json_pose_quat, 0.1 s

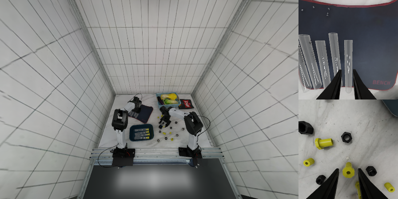R 254 -88 27, -21 16 -97, 64 77 -1, 44. L 425 206 44, 25 -10 -96, -39 -92 0, 24. Camera -126 69 923, 64 0 -76, -1 -100 0
{"right": {"position": [0.254, -0.088, 0.027], "rotation": [0.126, -0.337, -0.932, -0.039], "gripper": 0.044}, "left": {"position": [0.425, 0.206, 0.044], "rotation": [0.025, 0.971, -0.199, 0.132], "gripper": 0.024}}

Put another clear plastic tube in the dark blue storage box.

{"right": {"position": [0.254, -0.089, 0.027], "gripper": 0.043}, "left": {"position": [0.425, 0.203, 0.029], "rotation": [0.027, 0.971, -0.200, 0.126]}}
